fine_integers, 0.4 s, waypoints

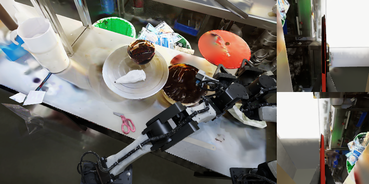R 463 -290 190, 98 -18 0, 0 0 -100, 7. L 430 -172 189, 99 -12 1, -1 0 100, 7. Camera 3 190 745, 46 0 -89, 2 -100 1
46300,-28992,18979,-11207,13404,-13430,729,42996,-17153,18905,12552,11090,11261,709

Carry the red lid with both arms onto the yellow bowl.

40837,-26131,20442,-10568,13280,-13729,220,37348,-12941,20731,11840,11187,10941,264
